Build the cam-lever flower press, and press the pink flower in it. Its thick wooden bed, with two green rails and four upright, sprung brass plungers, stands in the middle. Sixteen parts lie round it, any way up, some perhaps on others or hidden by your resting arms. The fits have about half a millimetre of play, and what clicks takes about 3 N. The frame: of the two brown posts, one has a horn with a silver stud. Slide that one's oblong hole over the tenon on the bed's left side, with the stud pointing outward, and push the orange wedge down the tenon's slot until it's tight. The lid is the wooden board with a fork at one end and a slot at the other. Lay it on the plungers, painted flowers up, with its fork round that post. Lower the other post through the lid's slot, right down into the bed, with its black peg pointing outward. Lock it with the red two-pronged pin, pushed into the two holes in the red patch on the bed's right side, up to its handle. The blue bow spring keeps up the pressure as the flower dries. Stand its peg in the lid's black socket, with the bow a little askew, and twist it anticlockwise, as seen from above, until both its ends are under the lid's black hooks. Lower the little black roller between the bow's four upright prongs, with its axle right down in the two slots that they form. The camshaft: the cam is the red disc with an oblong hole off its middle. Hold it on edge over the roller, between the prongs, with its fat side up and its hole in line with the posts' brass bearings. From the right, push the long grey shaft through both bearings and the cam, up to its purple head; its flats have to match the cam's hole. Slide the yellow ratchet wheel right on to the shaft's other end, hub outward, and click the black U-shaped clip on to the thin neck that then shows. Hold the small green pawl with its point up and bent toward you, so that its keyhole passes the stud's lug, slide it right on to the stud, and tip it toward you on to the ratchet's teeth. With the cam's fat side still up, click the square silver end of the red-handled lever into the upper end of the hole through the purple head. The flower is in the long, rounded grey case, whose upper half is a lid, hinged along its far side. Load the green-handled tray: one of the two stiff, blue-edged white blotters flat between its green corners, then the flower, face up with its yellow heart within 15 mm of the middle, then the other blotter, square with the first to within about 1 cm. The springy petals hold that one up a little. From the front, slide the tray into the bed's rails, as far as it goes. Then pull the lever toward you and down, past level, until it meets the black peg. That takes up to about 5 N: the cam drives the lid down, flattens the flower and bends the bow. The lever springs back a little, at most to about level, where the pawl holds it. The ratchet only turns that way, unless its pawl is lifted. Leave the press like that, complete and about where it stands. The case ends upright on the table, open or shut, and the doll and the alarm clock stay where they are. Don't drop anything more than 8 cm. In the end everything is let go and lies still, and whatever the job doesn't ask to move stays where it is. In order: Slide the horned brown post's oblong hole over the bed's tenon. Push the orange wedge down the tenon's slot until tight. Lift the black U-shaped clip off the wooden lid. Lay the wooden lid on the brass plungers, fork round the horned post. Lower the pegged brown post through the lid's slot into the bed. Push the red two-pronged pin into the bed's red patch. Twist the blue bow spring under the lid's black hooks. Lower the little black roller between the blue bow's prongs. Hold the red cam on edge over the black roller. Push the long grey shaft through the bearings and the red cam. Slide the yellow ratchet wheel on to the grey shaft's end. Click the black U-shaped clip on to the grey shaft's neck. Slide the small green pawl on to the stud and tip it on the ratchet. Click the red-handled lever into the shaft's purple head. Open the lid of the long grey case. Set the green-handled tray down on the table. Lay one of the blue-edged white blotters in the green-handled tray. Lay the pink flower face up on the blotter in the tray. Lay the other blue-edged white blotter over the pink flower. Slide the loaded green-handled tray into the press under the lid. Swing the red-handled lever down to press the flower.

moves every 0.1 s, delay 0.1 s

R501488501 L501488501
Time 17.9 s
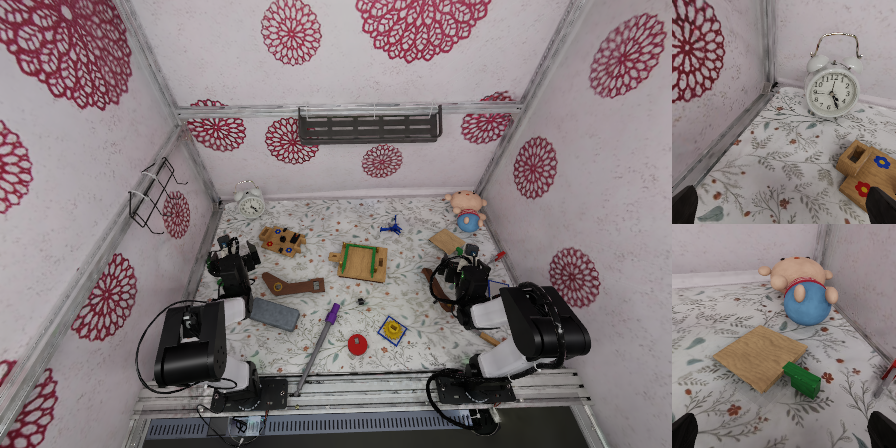C550 R603698377529527592596494472098 L413685381462522590592500539098

R501476501 L501477503499501500500
R499463506496499500500 L504464505495503500500
R498455512493497500500 L507453508493504499500
R496469513483495500500 L512467506486507499500
R494489509474493501500 L516490501478509498500
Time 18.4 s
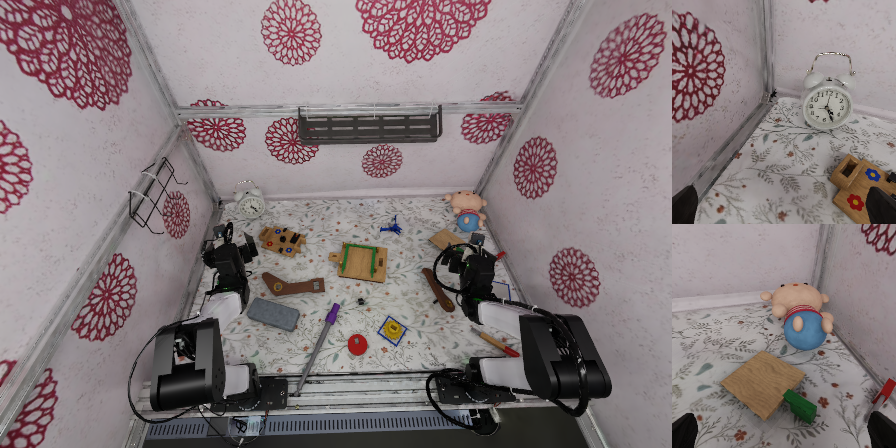C550 R603681381528526593596495473098 L414671384463524590593500538098

R491504500467491501500 L520509495471511498500
R490506491465490502500 L521514490469512497500
R489500480466490503500 L522507483471512497500
R488493473467490504500 L522502477472512496500
R487488462468490505500 L523498471474512496500
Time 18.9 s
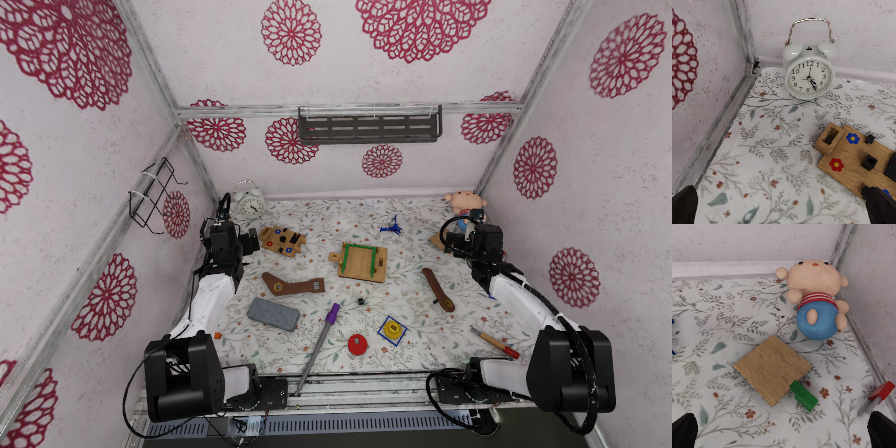C550 R600676382518556581598489485098 L420671383476552582597506525098

R487484455469491506500 L523495466475511496500
R490491459475493505500 L519496470480509497500
R490491455477494505500 L518495468482508497500
R489491452478494505500 L517494466482508496500
R489484453480494505500 L516490466483508496500
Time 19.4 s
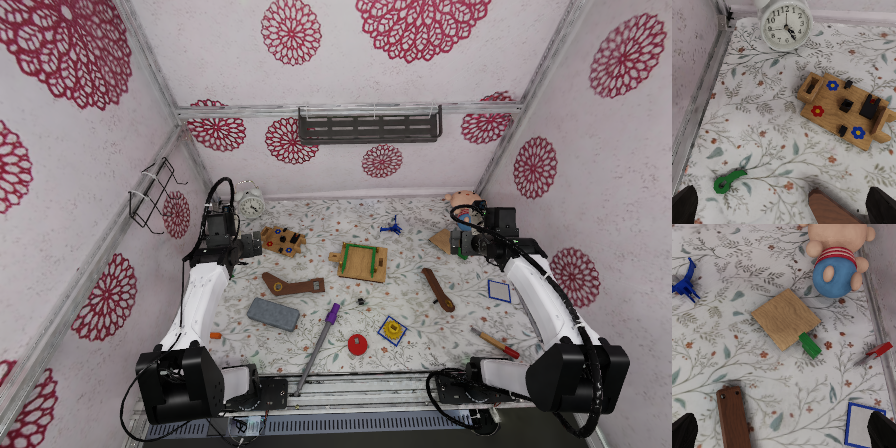C550 R597669371509578562600492496098 L426670373486572568599505514098

R490481458484495505460 L516485465485508496460
R491485462487496505460 L516487464486507496460
R493489466488496504460 L515489465487507497460
R494490471491497503461 L513490468489506497461
R495491479494497502471 L510491476492505498471
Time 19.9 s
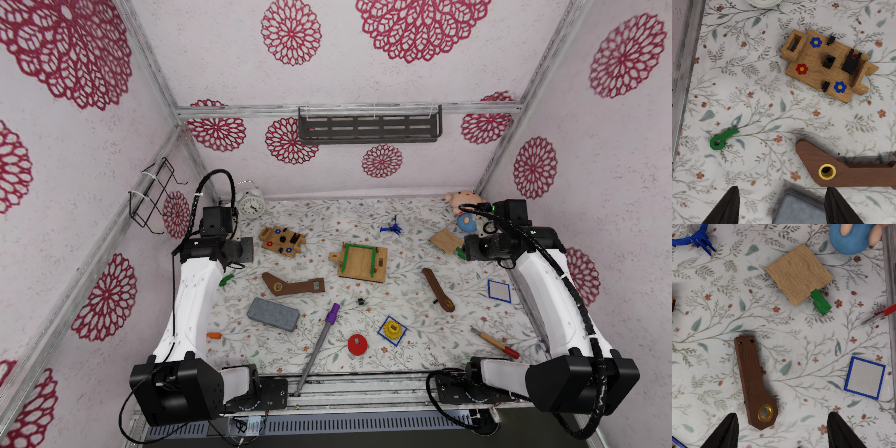C550 R594664360503587550600497500031 L430666364494583556600502507031

R496493485496498502489 L508491480494504498489
R497494490 L508490483495504498500
R498492494 L507489485496504498500
R498492496 L507489486497503499500
R499492497 L506490486497503499500
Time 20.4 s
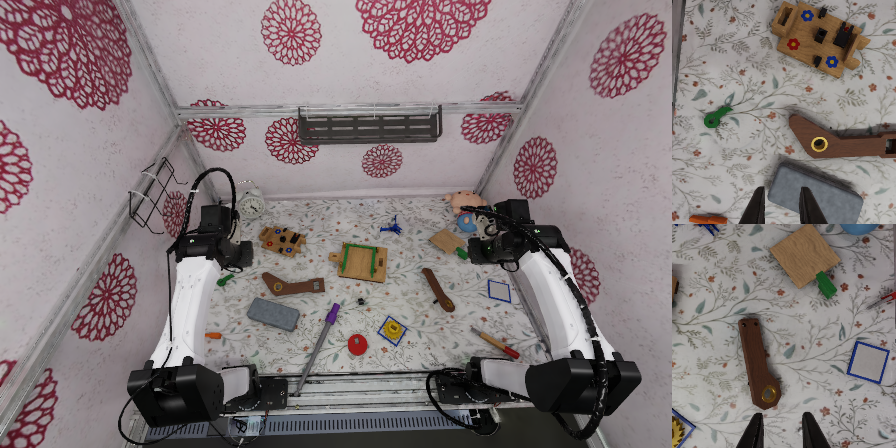C550 R594664357501589546600498501021 L432665359497587550600500505021

R499493497 L506490486497503499500
R499496497 L506489487498503499500
R499497498 L505489490499503499500
L504490492
L504491495
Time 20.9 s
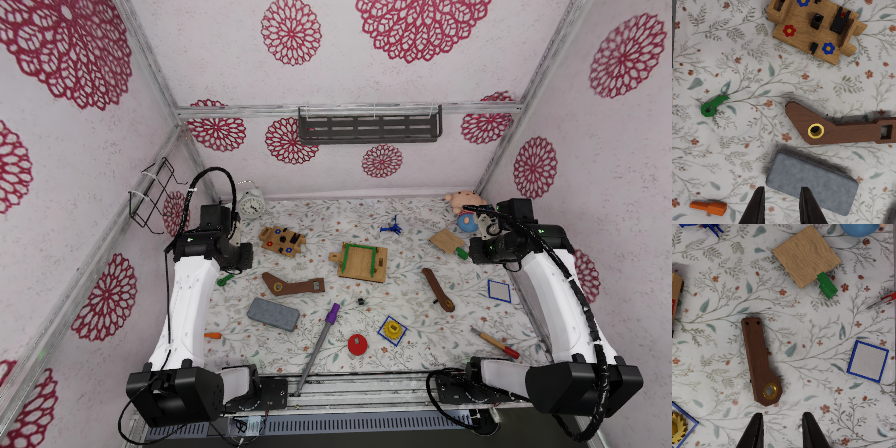C550 R593662356500588547600498502021 L433665356499589546600499503021

L503491496
L503491496
L503491497
L502492497
L502494498
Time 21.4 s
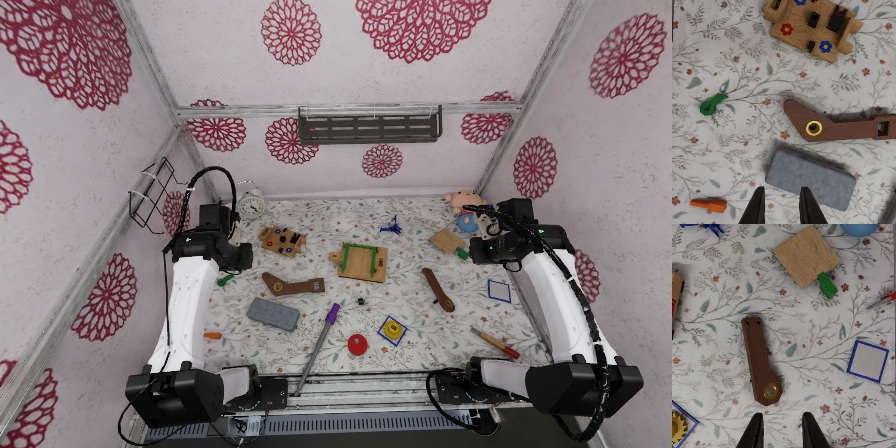C550 R593662356500588547600498502021 L434663355500588547600499502021

L501498499
hold
hold
hold
hold
R493501508501495499540
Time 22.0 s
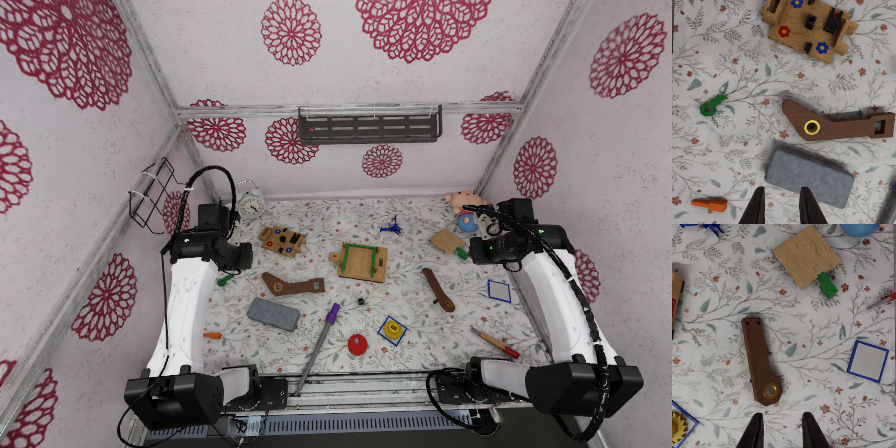C550 R593662356500588547600498502021 L434662354500588547600499501021

R486502515501491497540
R477503525501486496523
R469506532500482495500
R475507528500485495500
R474508526501485495500
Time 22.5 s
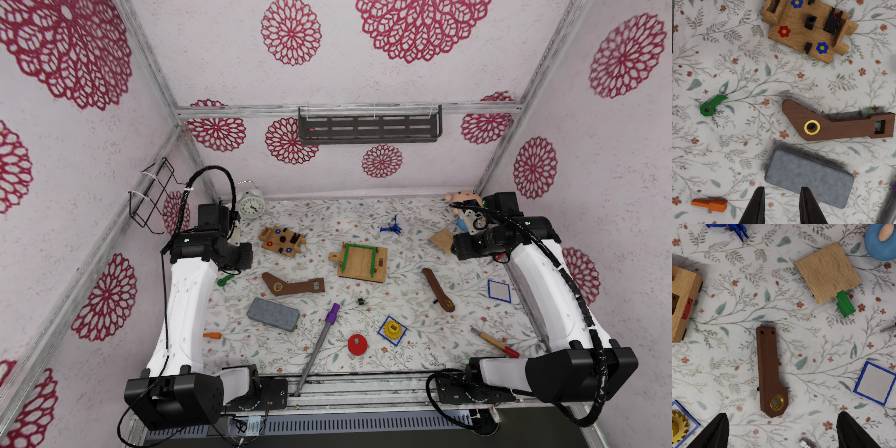C550 R585663363495588546598496519061 L434662354500588547600499501021

R471508525501484495500
R470507525502484495500
R468509526502484495500
R466511524502484495500
R466511523502484495500
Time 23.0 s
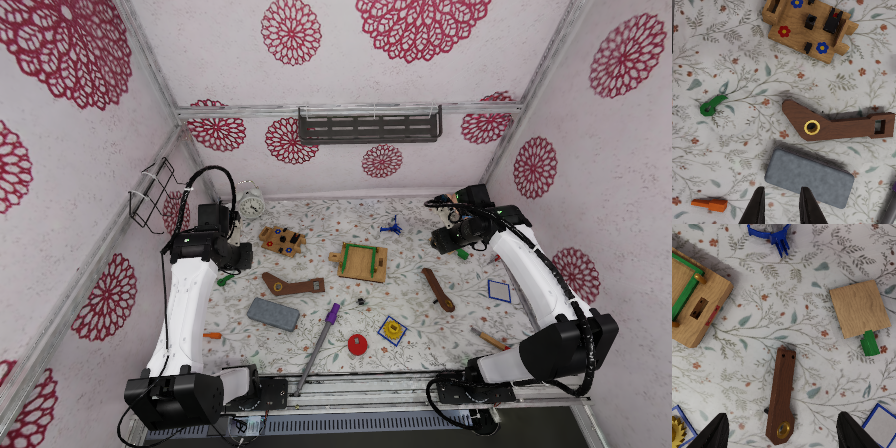C550 R572665371489588546592491539061 L434662354500588547600499501021

R464512522502484495500
R463513521502484494500
R462513520502484494500
R460515517502484495500
R460516515502484495500
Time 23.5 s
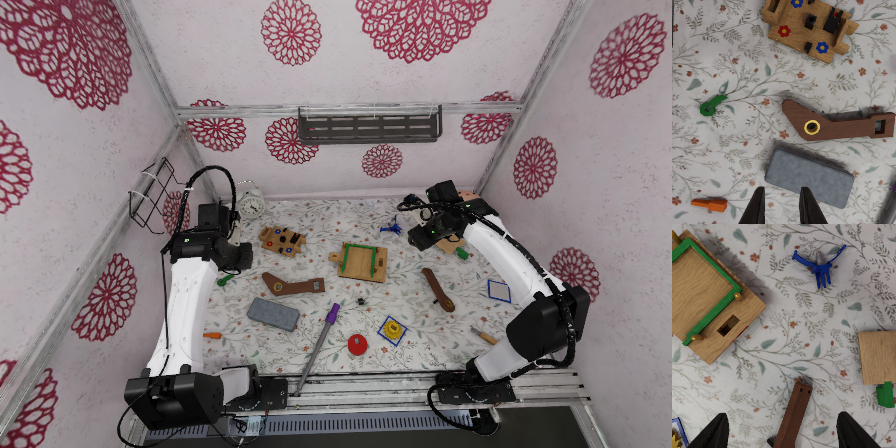C550 R557669377483588544580486558061 L434662355500588547600499501021

R459517514502484495500
R471513511502489496500
R471514510502489496500
R468515508502488496500
R459517509502485495500
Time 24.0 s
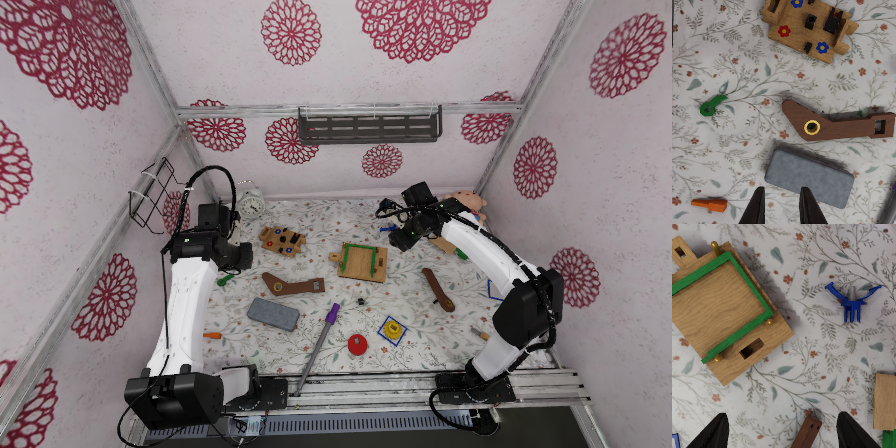C550 R544673380480588543569482570061 L434662355500588547600499501021

R468516506501489496500
R469518505501489496500
R467518503501489496500
R459520503502486496500
R467518502501489496500
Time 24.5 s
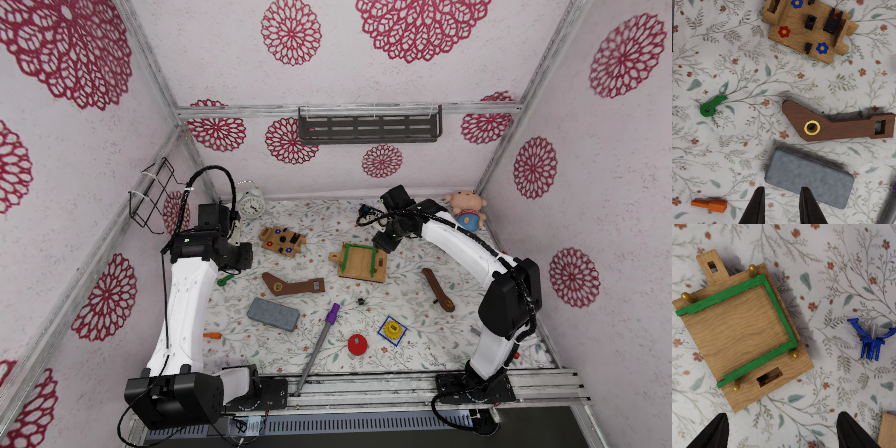C550 R529678381476588540555478581061 L434662355500588547600499501021

R469520500501489496500
R468519499502489496500
R461522498502487496500
R468520498501489497500
R468522496501489497500
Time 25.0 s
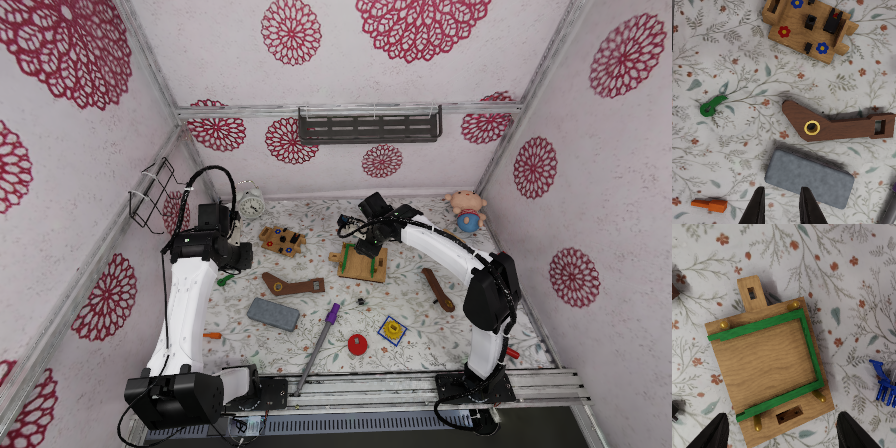C550 R516683379472588537540475588061 L434662355500588547600499501021

R468522495502489496500
R461524494502487496500
R468521494502490497500
R469523492501490497500
R470523491502489496500
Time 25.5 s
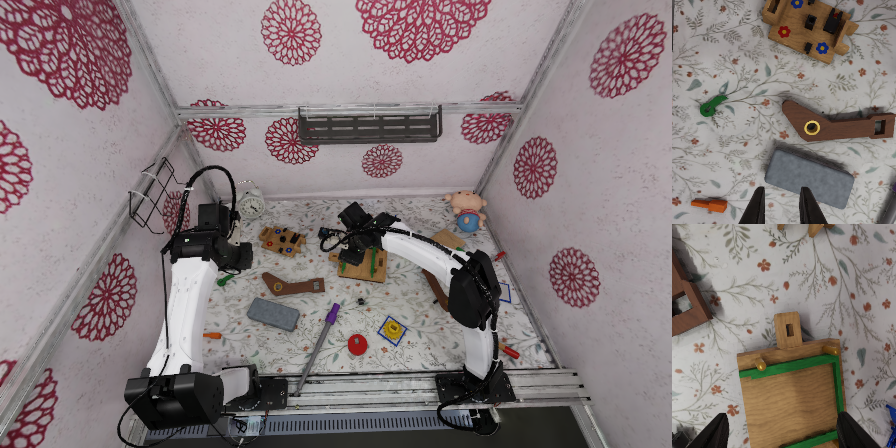C550 R504688375469588535527473592061 L434662355500588547600499501021

R463527489502488496500
R470524491501490496500
R471525488501490496500
R471525488502490497500
R466527485502488497500
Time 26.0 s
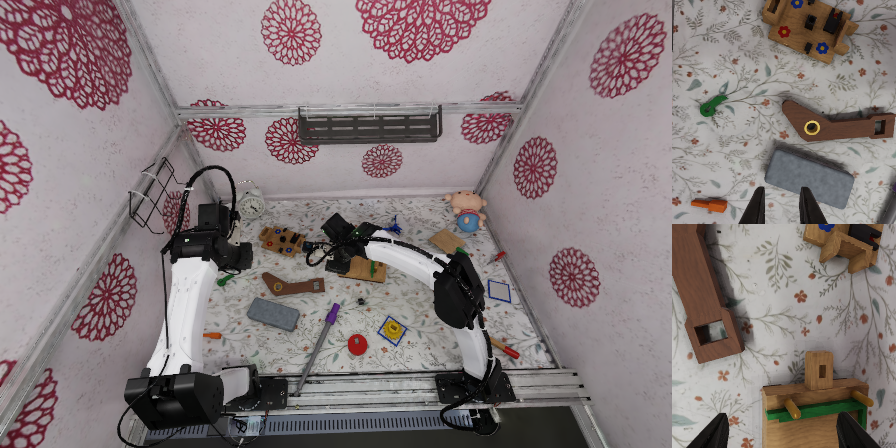C550 R492694371466588533513470594061 L434662355500588547600499501021

R473525488502490497500
R473526486502490496500
R476524487502491497500
R476523488502491497500
R478524487501492497500
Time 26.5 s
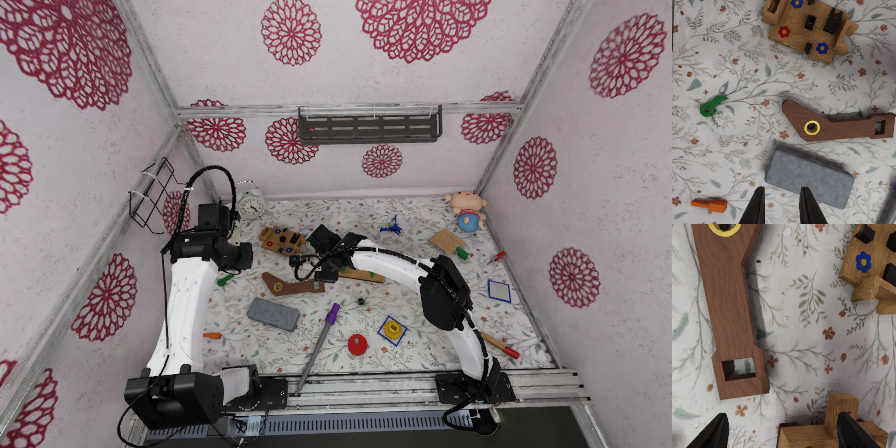C550 R482700365464588530500468595061 L434662355500588547600499501021

R483521490501494497500
R487520492501495497500
R489518493501496497500
R490518494501496497500
R491518493500497497500
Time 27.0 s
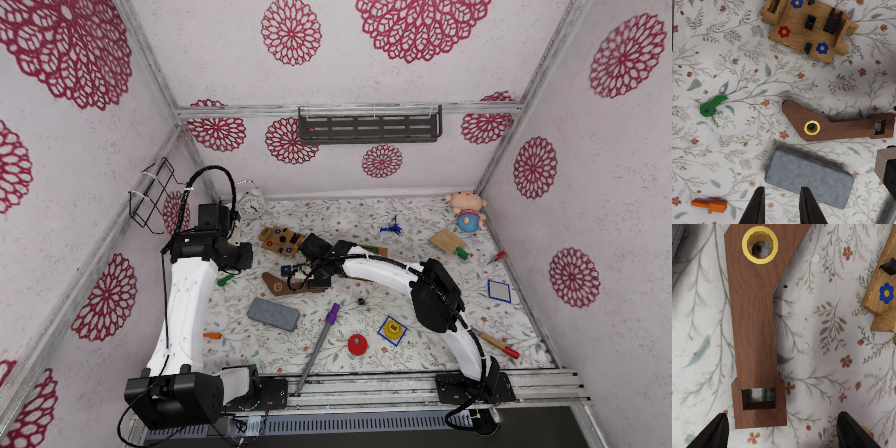C550 R477703361462588529493466594061 L434662355500588547600499501021

R492518494500497497500
R492518494500497497500
R493519494500497497500
R494518495500498497500
R496517496500498497500
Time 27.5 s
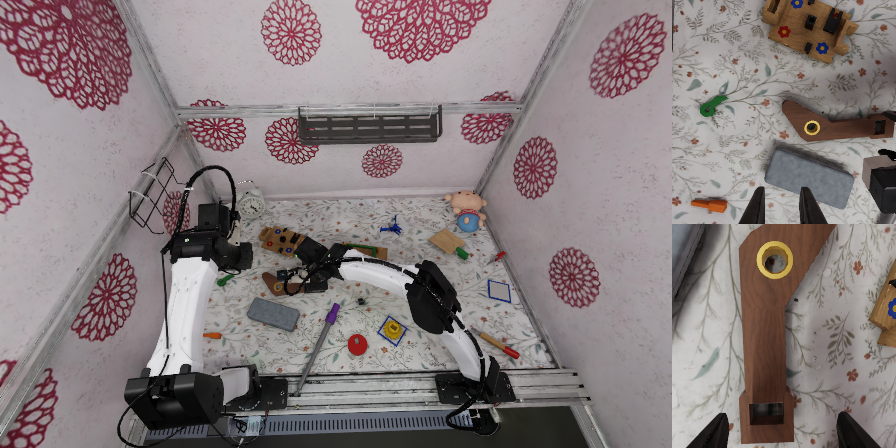C550 R474704359462588528490466593061 L434662355500588547600499501021

R498515497
R499514498
R499514498
R499514498
R499513498
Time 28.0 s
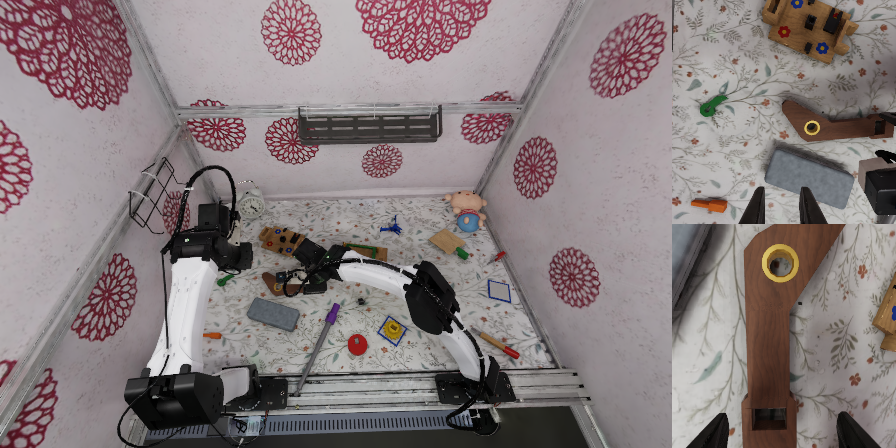C550 R473706359462588528488466593061 L434662355500588547600499501021

R500509499
R500504500
hold
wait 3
R499508502499501501500
R497515504
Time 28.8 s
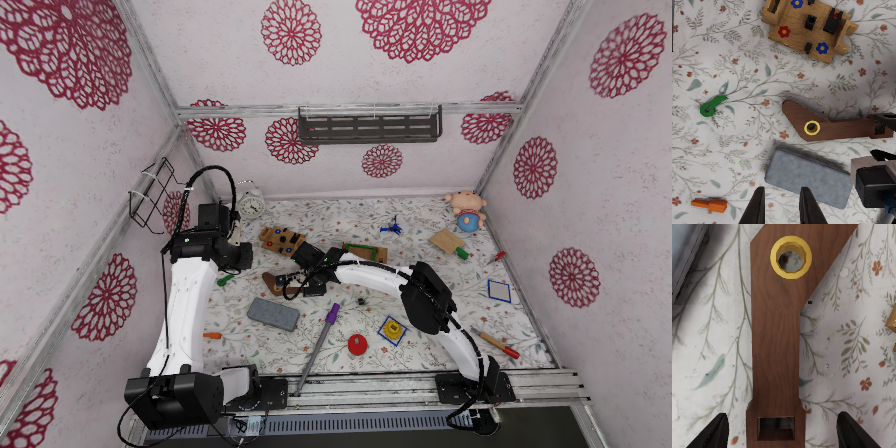C550 R473708359464589528488466593061 L434662355500588547600499501021

R497520505
R498522505
R499520504
R499515503
R499510502
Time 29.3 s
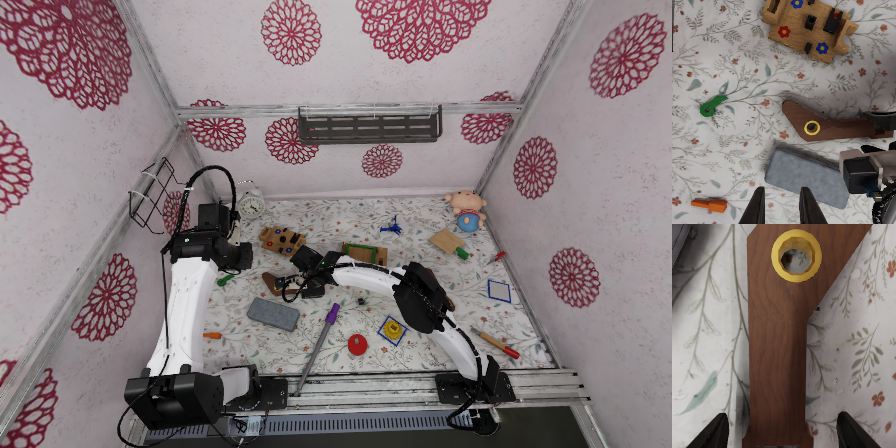C550 R471715360463589528488466593061 L434662355500588547600499501021

R499509502
R499510502
R499512503
R499512503
R499508503
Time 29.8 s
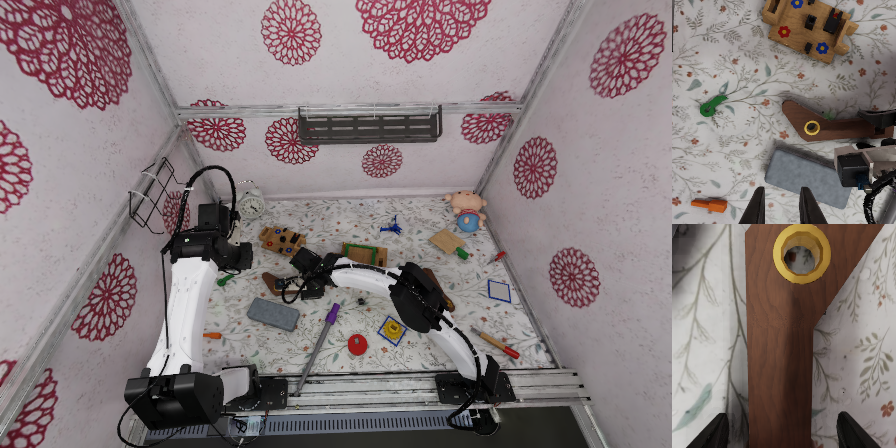C550 R471718361464589527488466593061 L434662355500588547600499501021

R499503502
R499500502
hold
hold
hold
R500501501499500501460
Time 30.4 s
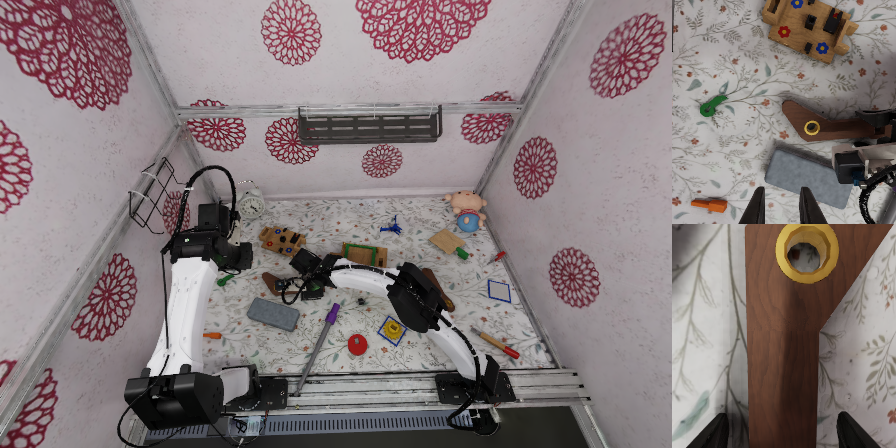C550 R470719361464589528488466593061 L434662355500588547600499501021

R500501501498500501460
R501501501499500501460
R501501501499500500465
R501501500500500500465
R501501500500500500465
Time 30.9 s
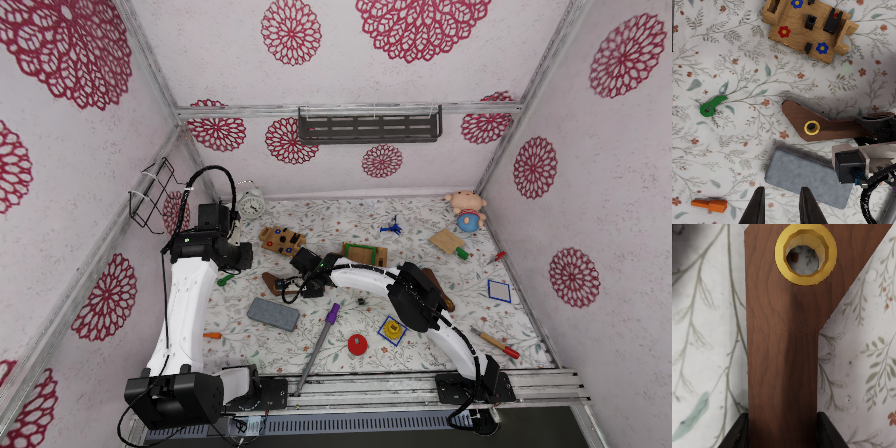C550 R470719361463589526488467594036 L434662355500588547600499501021

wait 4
R501488501500501501490
R500475501500502502490
R498469505500505508490
R496463509501508515490
R494458511502511522490
R492453513503513527490
R489448513504513531490 L508499500504501499522
R487444513505513534490 L515499501507502497522
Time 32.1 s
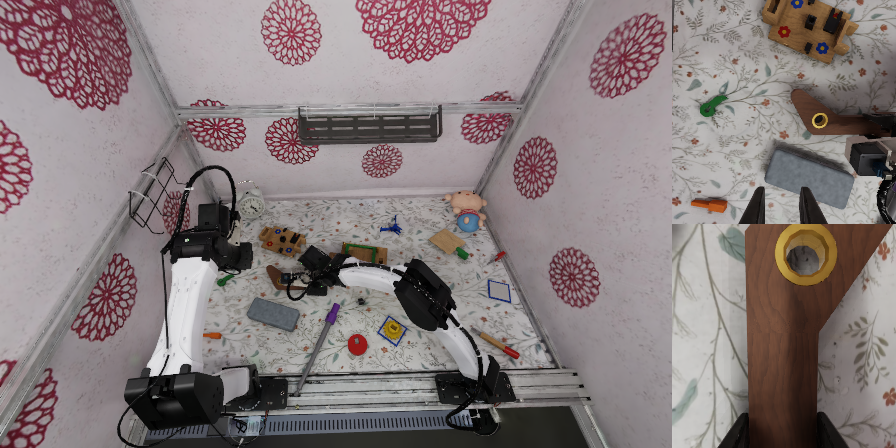C550 R473717363454584529503469595036 L434662355500588548600499501030

R488440512505512536490 L527498502513503494512
R488436510505511537490 L535493503519504491500
R491431508505510539490 L541491506522505488500
R493426506506509540490 L543490509524506486500
R497422503506508541490 L544491511523506484500
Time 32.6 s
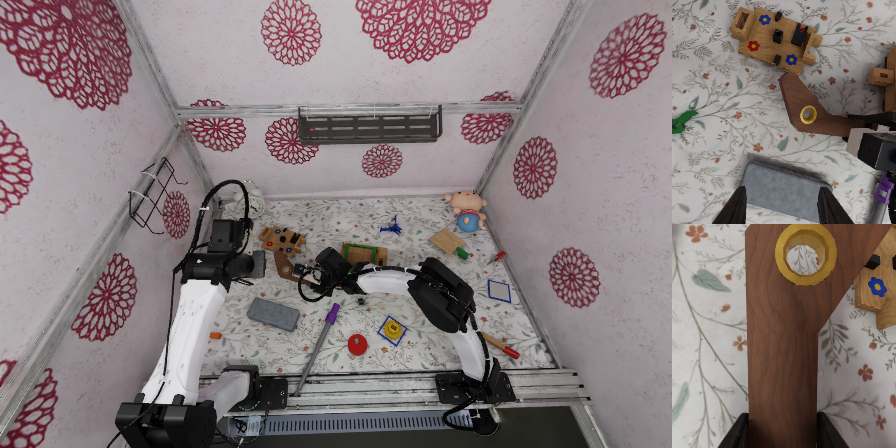C550 R477711364436568537526474593036 L447665354511578561599492492042

R492427505507506533490 L531490510518504487500
R495425503507505534490 L532488510518504486500
R501424498507504535490 L536488509519505484500
R512424492507504538490 L544493504520508482500
R517422489507503538490 L545492501519509480500
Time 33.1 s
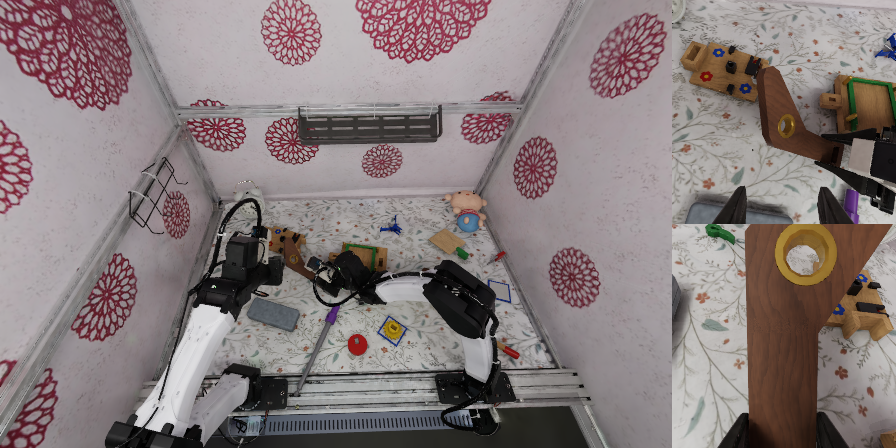C550 R482702362423548543540484590036 L461668354527564572596480482042

R507426495508502532490 L531486504516506484500
R505426493508501531490 L527483505515505485500
R503431494509501528490 L523483504513505487500
R508438491508500525490 L526489499512506487500
R508443492507500522490 L525490496511506487500
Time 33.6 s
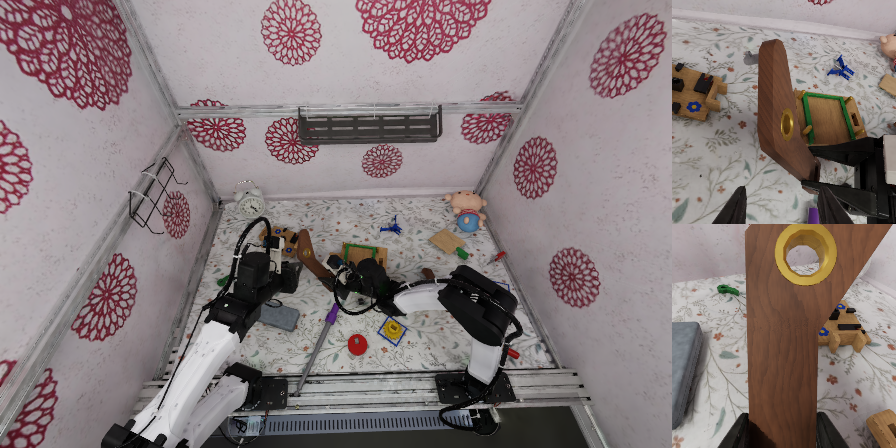C550 R487692358416528546546493589036 L471669354541549577591469471042

R507445493507500521490 L523490496511506487500
R506447493507500519490 L520488497510505488500
R504451494507500517490 L515486499509504490500
R502455497507500514490 L513486499508504491500
R500458499507500512490 L511487498507504492500
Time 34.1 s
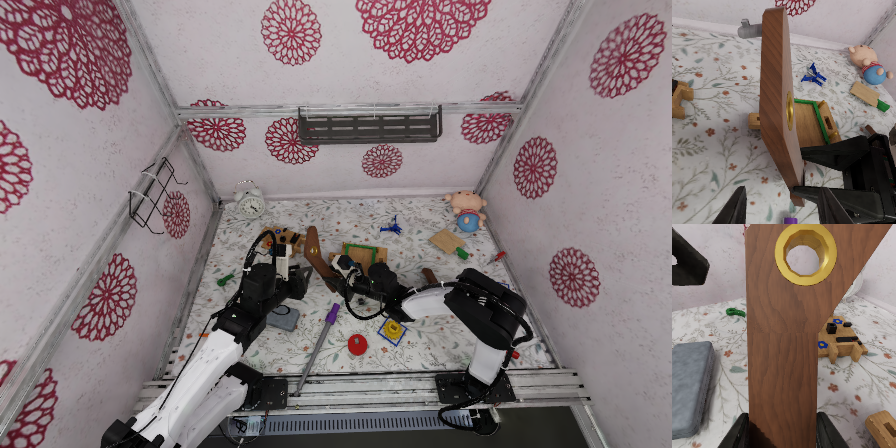C550 R490687356413519546547498588036 L477670352550539577586462464042

R500461499507500511490 L512490496507504492500
R499463499506500510490 L512491495506504493500
R499463498506500510490 L512491494506504493500
R499468499506500509490 L509490497506503494500
R499478499504500506490 L506489498505502495500
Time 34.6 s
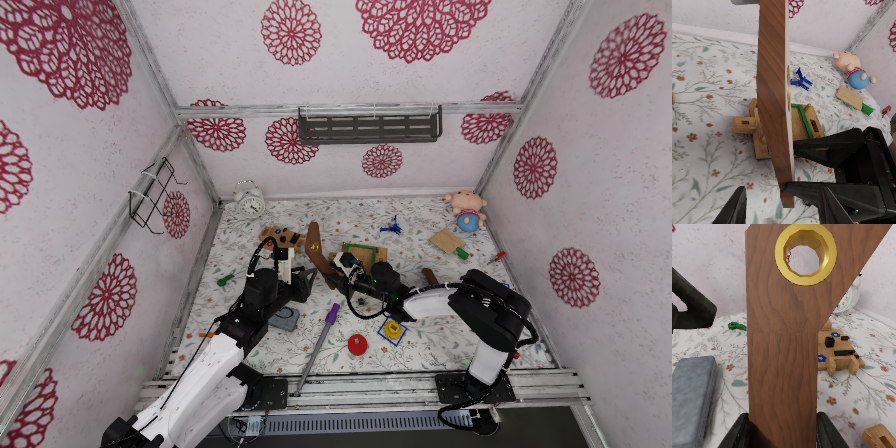C550 R490679356412510547547498588036 L481671351554534577582459460042

R499491499502500503490 L504490499504501496500
L503490499504501497500
R500503500 L503491499504501497500
R500504501 L502491499503501497500
R500504501 L502493499503501498500
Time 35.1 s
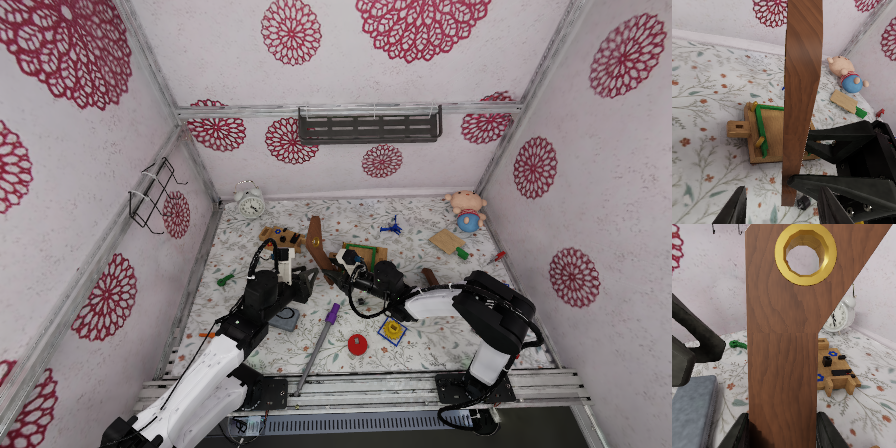C550 R490676356412506547547497588036 L481669351555531577581458459042

R500504500 L502496500
R500504500 L501498500
R500504500
R500504501
R500504500
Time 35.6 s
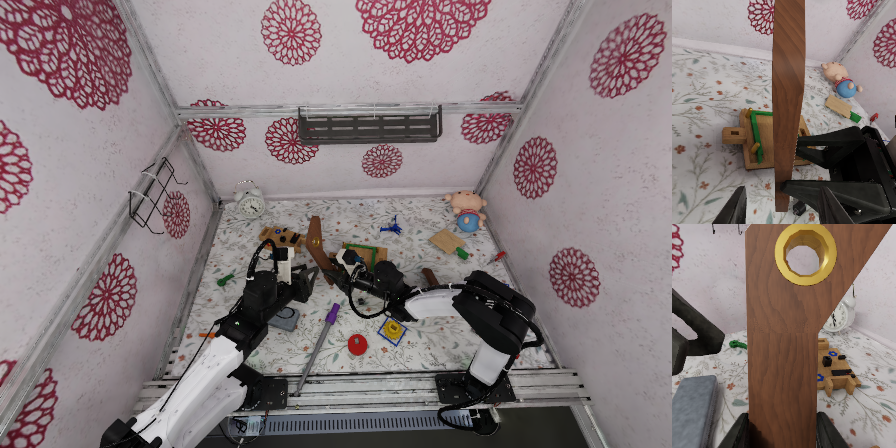C550 R490676356412506547547497588036 L482668351556529577580458457042

R500504500
R500504500
R500503500
R500504500
R500503500
R500503500
R500503500
R500503500
R500503501
R500503500
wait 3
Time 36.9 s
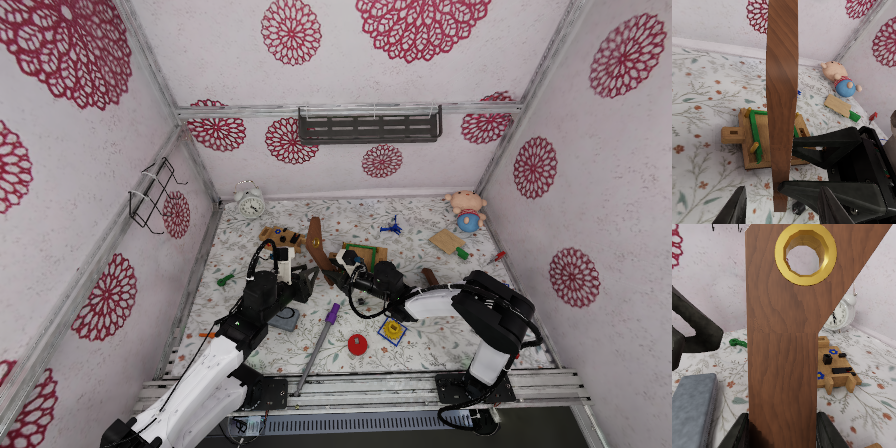C550 R490677356412507547547497588036 L482668350557529577580458457042

hold
L502502505
L504504510
L508503513500501499500
L511502514
L511497515503501498500
L512493515504501498500
L508487511505500497500
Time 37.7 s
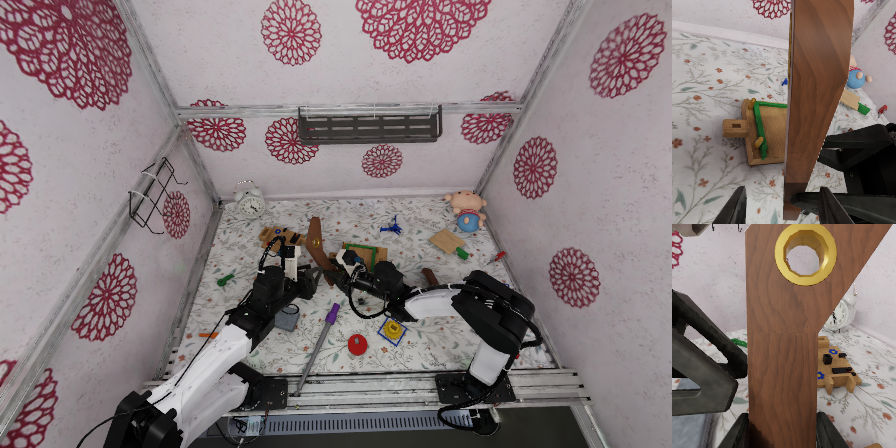C550 R490677356412507547547497588036 L485674355556534575581458459042

L509486511505500497500
L509484511506500497500
L509486512505500497500
L507484511505499497500
R500498501 L507483510505499497500
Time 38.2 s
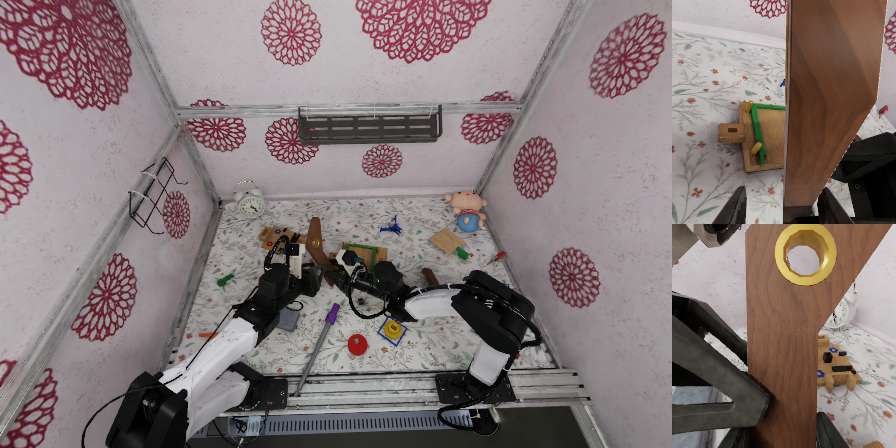C550 R490678356412508547547498588036 L487676358557534575580458458042

R500497500 L507483511505499497500
R500497500 L507485512504499497500
R499497500 L507486512504499498500
R500497501 L506486509504499498500
R500496500 L504486507504499498500
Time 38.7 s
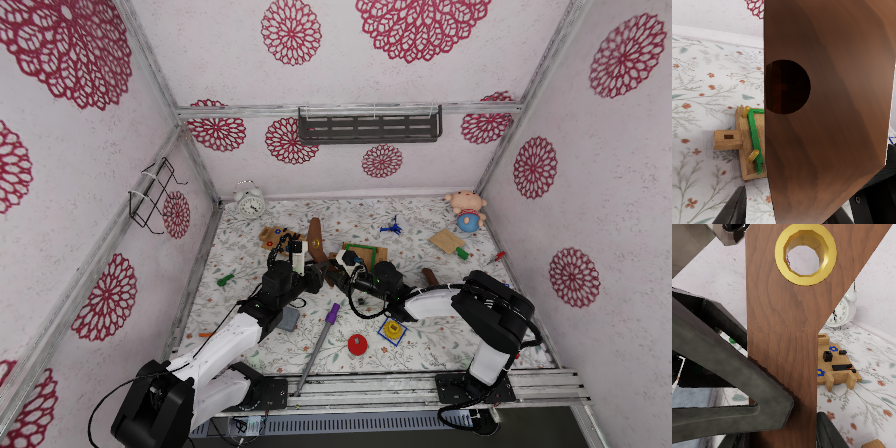C550 R490678356412508547547498588036 L489676360558532575580458457042

R500496500 L503486506503499498500
R499497500 L502486506503499498500
R500497501 L503486505503499498500
R500496500 L502486505503499498500
R500496500 L502488505503499498500
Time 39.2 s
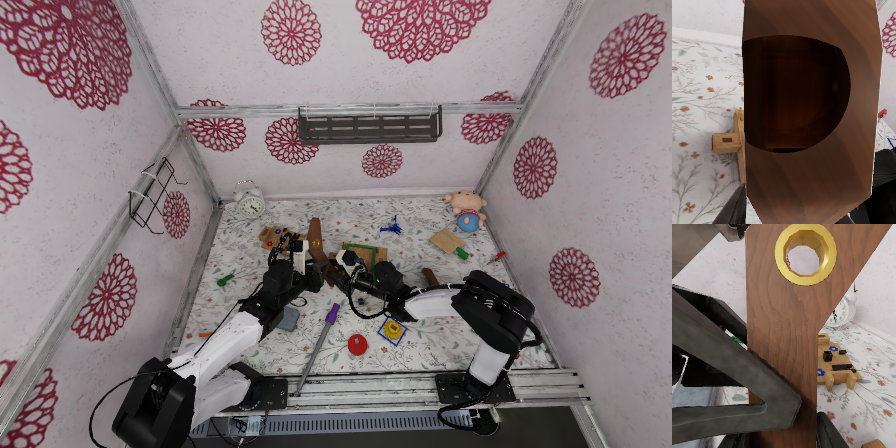C550 R490678356412508547547498588036 L489674360558531575579458456042

R499497500 L501493503
R500497500 L500497502
R500497500
R500497500
R500498500
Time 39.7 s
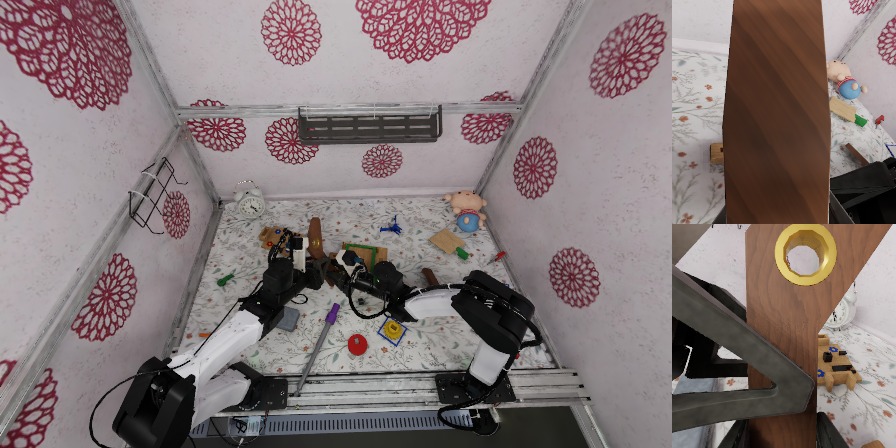C550 R490677356412508547547498588036 L490672361558529576579458456042

R500498500
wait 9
L500500500500500500460
L500500500500500500460
L500500500500500500481
L500500500500500500487
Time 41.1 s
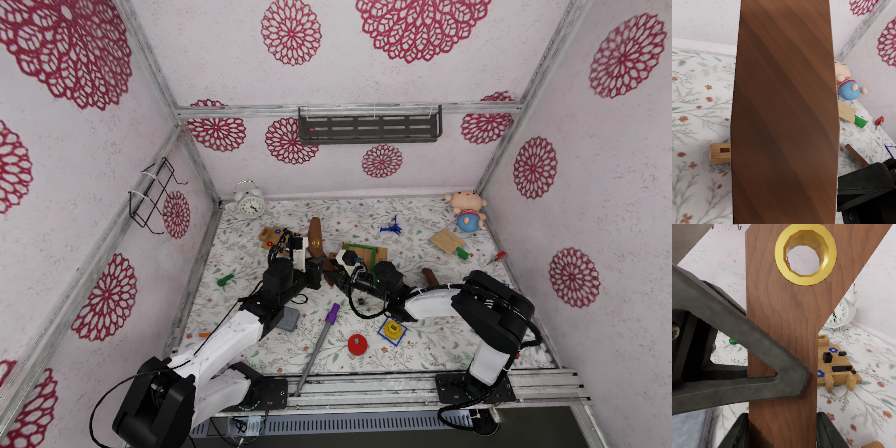C550 R490677356412508547547498588036 L490672361558529576579458456014

L500500500500500500487
L500500500500500500487
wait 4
R500499500500500500526
R500499500500500500526
R500499500500500500523
R499506501 L500498499
R499508501498500498500 L500498499
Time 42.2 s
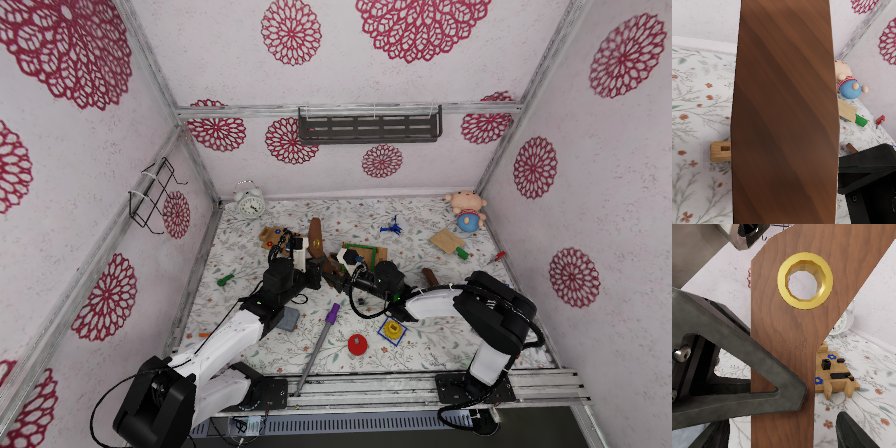C550 R490675356412505547547497588060 L490673361557530576579457457014

R499508501498500498500 L500498500
R505507498498500498500 L500498500
R509507496498500498500 L500498500
R512507494498500498500 L500498499
R512507494498500498500 L500498499
R512508494498500498500 L500498499
R511509494498500497500
R513510493498500497500
